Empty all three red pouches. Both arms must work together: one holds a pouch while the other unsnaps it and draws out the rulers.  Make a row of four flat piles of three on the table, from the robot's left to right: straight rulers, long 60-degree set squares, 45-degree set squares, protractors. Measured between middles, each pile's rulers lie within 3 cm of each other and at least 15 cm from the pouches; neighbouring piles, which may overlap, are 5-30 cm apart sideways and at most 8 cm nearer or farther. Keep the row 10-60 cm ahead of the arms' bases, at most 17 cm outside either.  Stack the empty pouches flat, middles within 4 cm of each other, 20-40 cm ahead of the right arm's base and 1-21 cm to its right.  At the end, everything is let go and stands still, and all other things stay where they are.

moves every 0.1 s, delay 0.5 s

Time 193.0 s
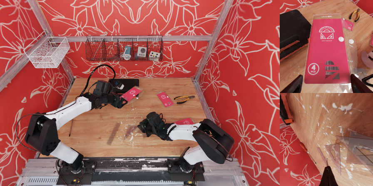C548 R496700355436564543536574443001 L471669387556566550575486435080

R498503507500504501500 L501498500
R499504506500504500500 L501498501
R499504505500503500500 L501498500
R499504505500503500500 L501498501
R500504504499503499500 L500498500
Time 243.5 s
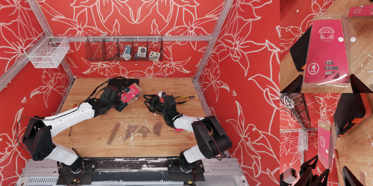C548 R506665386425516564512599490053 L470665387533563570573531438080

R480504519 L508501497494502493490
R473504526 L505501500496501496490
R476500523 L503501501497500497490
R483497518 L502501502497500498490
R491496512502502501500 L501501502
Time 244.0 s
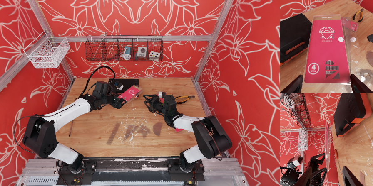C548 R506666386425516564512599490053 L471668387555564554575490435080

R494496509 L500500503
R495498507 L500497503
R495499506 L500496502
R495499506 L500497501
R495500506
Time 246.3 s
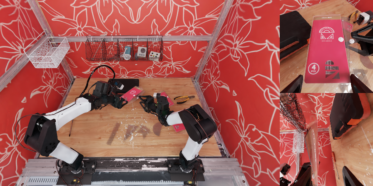C548 R499675392425517565512599489053 L472668387557564551575485435080

R513488515499496498494
R500497510498495498494
R492507507497495497494
R493514502496496497494
R496514500496497497494
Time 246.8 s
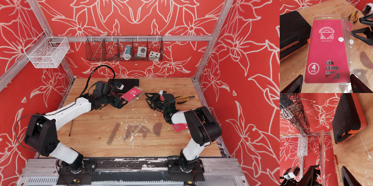C548 R510669396428514568510599490049 L472668387557564551575485435080

R497509497498497498494
R498506497499497498494
R498506497499498498494
R498505496499498498494
R498504497499498498494
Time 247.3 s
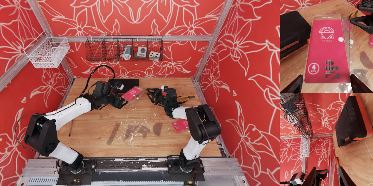C548 R511666402427514567510599490037 L472668387557564551575485435080

R499504497499498499494
R499502498499499499494
hold
hold
hold
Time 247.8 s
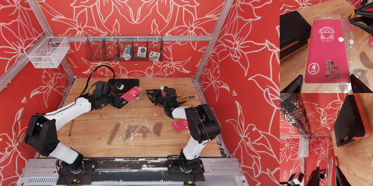C548 R511667402426515566511599490027 L472668387557564551575485435080

R500498500
R500498500
R500498500
R501498501
R501497501
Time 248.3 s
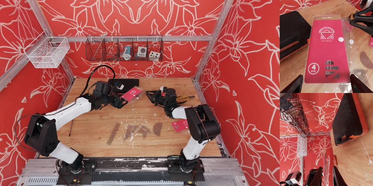C548 R511668401426517565512599488020 L472668387557564551575485435080

R501498501
R501497501
R500496501
R499496502
R498497502
R496499504
R493501506
R493503507
R494507507
R497511506497502499500
R499510505498502499500
R500508504
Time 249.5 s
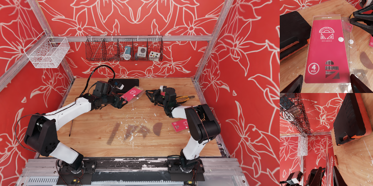C548 R509666402425515564512599490020 L472668387557564551575485435080

R501508503
R501508503
R501508503
R500506502
R500503501
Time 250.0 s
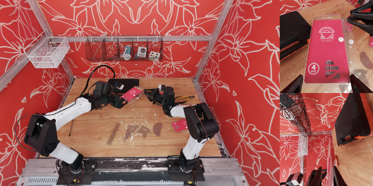C548 R507666403425515564512599491020 L472668387557564551575485435080

hold
hold
R500499500500500501495
R500499500500500501495
R500499500500500501494
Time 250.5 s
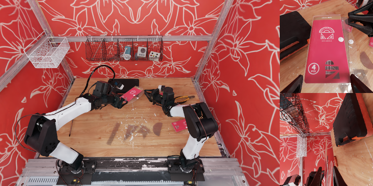C548 R507668404426517565513599489020 L472668387557564551575485435080

R500500500500500501494
R500500500500500501495
R500501500499500500495
R500501499499500500495
R500501499499500500495
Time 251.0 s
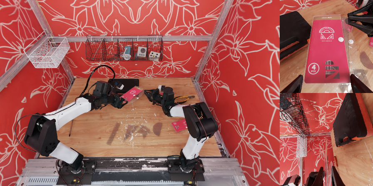C548 R507668404426517565513599489015 L472668387557564551575485435080

hold
hold
hold
hold
R500501499499500500507
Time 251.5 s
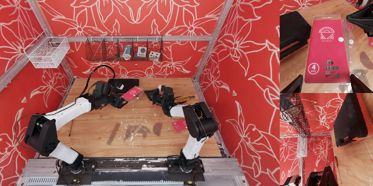C548 R507668404426516565512599490001 L472668387557564551575485435080

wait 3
R502500497500502499500
R504499495501504499500
R507499494501506499500
R511499493501508499500
R516498499502507499500
R521498506502505499500
R529495505502503499500
R536494500
R537491490
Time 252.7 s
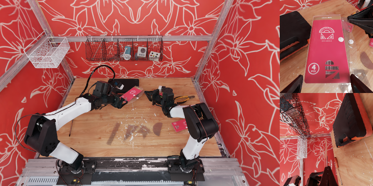C548 R508668403428517567512599488001 L472668387557564551575485435080

R532489481
R520490482502497499500
R511493486502496499500
R504499491501496499500
R502502493500497499500
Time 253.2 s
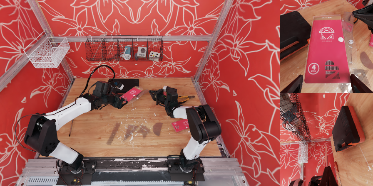C548 R517667404433517572511599487001 L472668387557564551575485435080

R502501494
R502499496
R502498496
R502498496502499499500
R502497497
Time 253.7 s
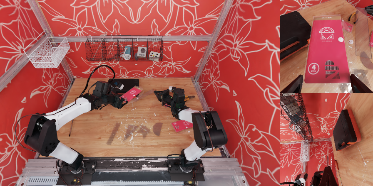C548 R524665401432516572511599488001 L472668387557564551575485435080

R502497498
R501498499
hold
hold
hold
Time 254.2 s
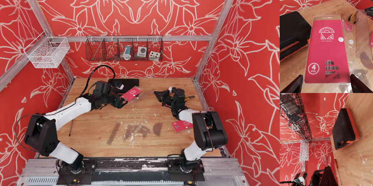C548 R524665400432517571511599487001 L472668387557564551575485435080

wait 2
R493507494498496497490 L499496501
R486515488495492494499 L498492502
R470530474489484488500 L496482504
R456543463484477483500 L494475505
R446550454481472479500 L492472505
R445552452480470478500 L491475503
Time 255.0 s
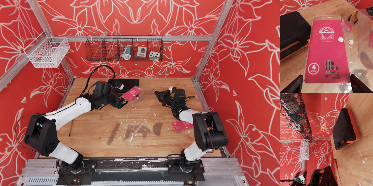C548 R524665399431517571512599489001 L472668387557564551575485435080

R442550455481474479500 L491479502497502503490
R438552457481478480500 L491482501497502503490
R433544461484483483500 L493488501496502503490
R430534469488489486500 L494494500495502503490
R431527477491493488500 L496502498495502503490
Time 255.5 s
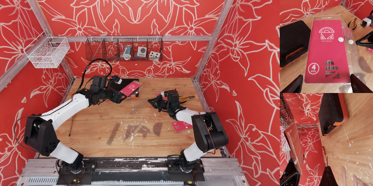C548 R511676388422537550532593481001 L470657390558561554575485436080

R431525481492497490500 L498508497495502503490
R444531490493500492500 L499511497495501503490
R455537497494502493500 L500509498496501503490
R473537504495504495500 L500508499497501502490
R483532509497505497500 L500507500498501502490
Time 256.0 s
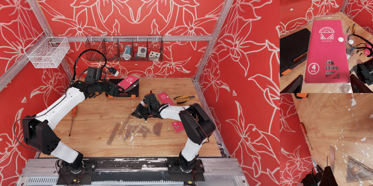C548 R482690371421559516556580480001 L467646393558560555575486436080

R490520510499505499530 L500506500
R491511509501504500530 L500504500
R492507507501503500519
R493508506
R494509504
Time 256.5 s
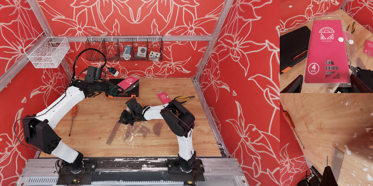C548 R463701364426567506565573479001 L467647392557562553575486436080

R494510503
R494509503
R494508503
R495509503
R495508502
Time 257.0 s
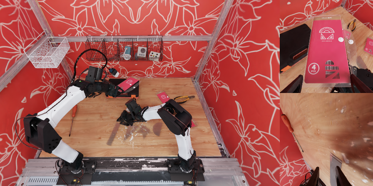C548 R462704366426567508564574478029 L467648392557564552575486435080

R496507502
R497503501
R498500502
R499499501
hold
hold
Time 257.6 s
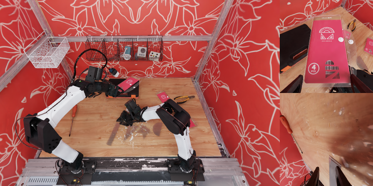C548 R462705366427567509564573477029 L467648392557564552575486435080

hold
R504500499
R508500498
R518494496
R526489494
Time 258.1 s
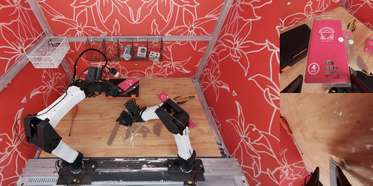C548 R461706367427567509564573476029 L467648392557564552575486435080

R535473493
R538456495
R551457501503495498500
R564469503503492493500
R580490505502490486500
R587502504501488483500
R588502502502485483500
R586497502503483484500
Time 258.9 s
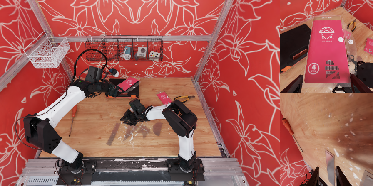C548 R470699367427567511564573475029 L467648392557564552575486435080

R585493502504482485500 L502502498
R584492501504482485500 L503504497500501500490
R584495500503482484500 L513517485500505500490
R584499500502482483500 L522531474500509501490
R584503500500482483500 L534547458500513501490
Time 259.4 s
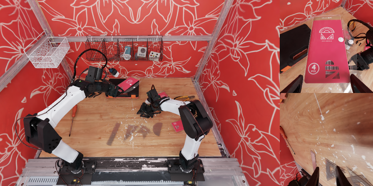C548 R501696377438578512576563481029 L467648392557564552575486435080

R584506499499482483500 L541550452502516501490
R574505504499482482506 L543548452505517500490
R564502509500482481506 L543546455506516499490
R535499527502480477500 L546541461507515498490
R511497541503479474500 L549537466508514498490
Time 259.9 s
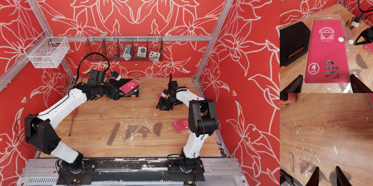C548 R534692387453587514587548496029 L471655388559565548572485432080

R495497544502481474500 L561529478507510498490
R489498539501484476500 L570527487506507499490
R497501517497490483500 L577521494505505500490
R505503500495495489500 L581511500505503498490
R509504488493498494500 L582505502505502497490
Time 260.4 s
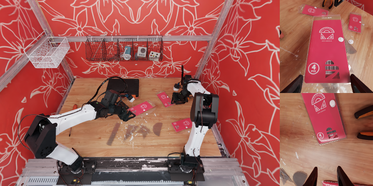C548 R560692401474595516596524513035 L489677366568567531553485416080

R508503486493499497500 L580508500504502498490
R506502488494499498500 L576515497503502500490
R504502489495499499500 L572520496502502502490
R504503489495499499500 L559528496501500503490
R503503491496499500500 L547534496500499504490
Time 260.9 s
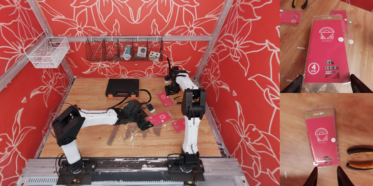C548 R554691417493598521595500531035 L519688359572566522538490408080

R502502493497500500500 L530540496499497505490
R502502496 L521542498498497505490
R501502497 L510538499499497505490
L504532500499497504490
L501523500500497503490
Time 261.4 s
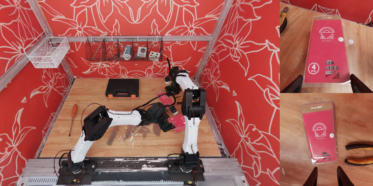C548 R555691415496598517595499531035 L554692357577561519530492405080

L501516500501497501490
L502512499501497501515
L501510499501498501515
L500512498500498502513
L499513498
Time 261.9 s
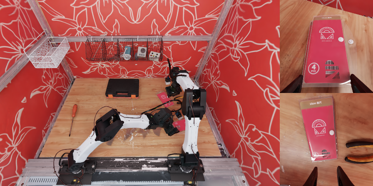C548 R556691414496599516595499531035 L559703357574564518530492405080

R499498502 L499512498500498502500
R499498502 L498509498
R500498502 L498498498
R499498502 L498488499
R500498502 L498483500
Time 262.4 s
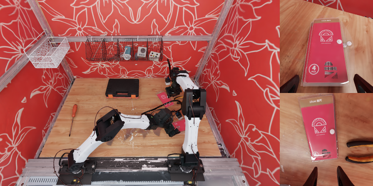C548 R556692413496599515595499531035 L560703357575563519531492405093

R500499501 L498477500
R500498501 L498477500
R499499501 L498480500
R500499501 L498481500
L499480500
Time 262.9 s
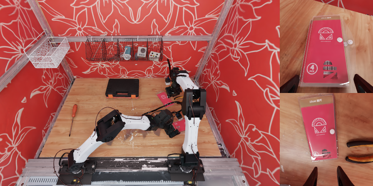C548 R556692413496599515595499531035 L560705357574564520532493406093

L499479500
L500479500
L500479501
L501480501
L501487501
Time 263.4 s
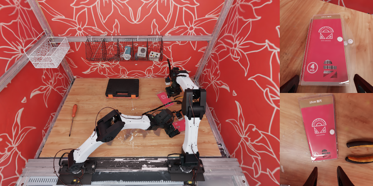C548 R556691414496599515595499531035 L560705357573566520532493406093

L500497500
L499505500
L499507500
L499506500
L499506500
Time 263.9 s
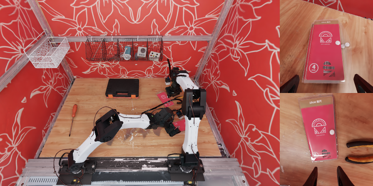C548 R556691414496599515595499531035 L560700357574564521532493406093

L499506500
L499505500
L499505500
L499505500
L499505500
L488501500
L477497500
L454487499
L440466501
R500501503499499501500 L437455513503493495500
R500503506498498502500 L443455522505487493500
R500512521494493505500 L452474531506475496500
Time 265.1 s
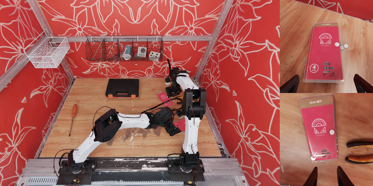C548 R556691414496599515595499531035 L558700356573565520533493406093

R500526532489489508500 L454495537505464500500
R499534528486488508500 L455506545504455502500
R498536511484488508500 L451508550505450502500
R495523489485491505500 L452503549505451502500
R493509482488493504500 L452503546505454502500
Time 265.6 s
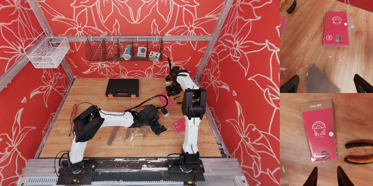C548 R556690416494598517595500532035 L534693358569567526541493409093

R494504476489496502500 L462505534503465502500
R496503485493497501500 L473505524503476502500
R496509488493497501500 L484506514502486502500
R496510490494498501500 L489506509501492503500
R497509493495498501500 L493505506500495503500
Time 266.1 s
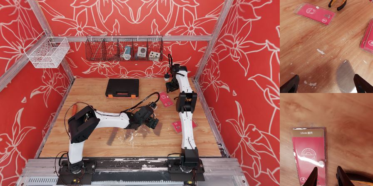C548 R557698431485598512591509540035 L519694372545567559580499440093

R499508496497499500500 L494505505500496503500
R500504498 L495505505500497502500
L495506505500497502500
L496505504500498502500
L497503503
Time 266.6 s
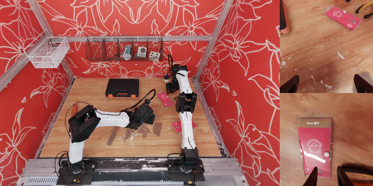C548 R556697427484599505590513542035 L511694378530565570592500460093

R500495502 L499500502
R500493504
R500492505503500500500
R501491504
R501491503
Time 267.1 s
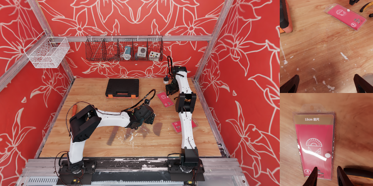C548 R556701426484599500590515542035 L510696379526566570593502463093

R500497500
R500503496
R500504496
R500505496
R500507495496500500500
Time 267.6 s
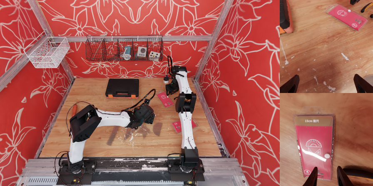C548 R556699427484599504590513542035 L510695379526566571593502463093

R499509494495500500500
R499516493495500501500
R499519493496500502500
R498524493498501503500
R496525498502501504500
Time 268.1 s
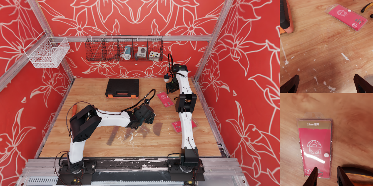C548 R556697428484598507590512543035 L510695379526566571593502463093

R497505516513501503500
R500500500500500500500
R500500500
R500493512504500499500
R501506501
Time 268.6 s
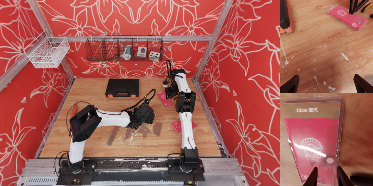C548 R556706424483598495589518541035 L510695379526566571593502463093

R502507501
R502504506
R502500508504500499500
R501500508504500499500
R501500508504500499500
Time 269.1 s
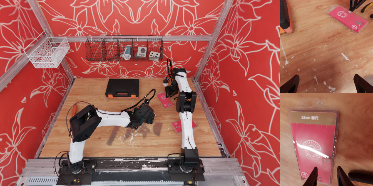C548 R556705423482598496589519541035 L510695379526566571593502463093

R502500506
R502500503
hold
hold
R500495500
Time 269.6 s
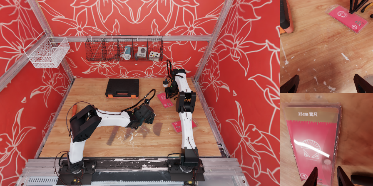C548 R556706423482598494589519541035 L510695379526566571593502463093

R500495500
R500494500
R500493501
R500492501
R500492501
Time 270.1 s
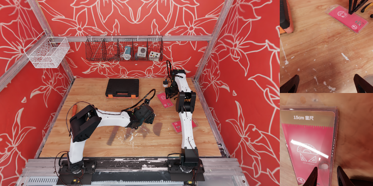C548 R556708424482598495589518541035 L510695379526566571593502463093

R500491501
R500490500
R500488500
R500485499501501501500
R500486499504502501500
R499494496503502502500
R498493500508503503500
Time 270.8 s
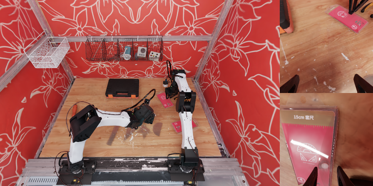C548 R556707424482598496589518541035 L510695379526566571593502463093

R498489512515504504500
R498491515516505505500
R498492518517506505500
R498494518516506505500
R498496516515506506500
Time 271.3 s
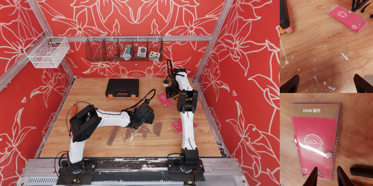C548 R556703421482598497589517542035 L510695379526566571593502463093

R497496516513505505500
R498496515511504505500
R498497514508503504500
R498499510505502504500
R498500507503502503500
